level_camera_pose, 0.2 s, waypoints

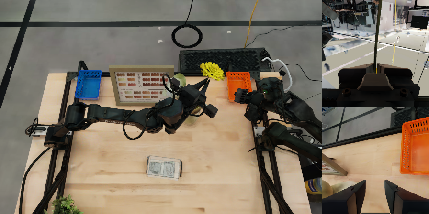R 313 865 438, -48 66 58, 85 53 9, 26. L 142 678 390, 65 -9 76, -76 -1 65, 3. Camera 1047, -1 91 40, 100 1 0
R578716359452566558585553509026 L535670347565491576424499565003

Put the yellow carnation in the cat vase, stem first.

R578716359452567557585553509026 L536672348562491578422499563000
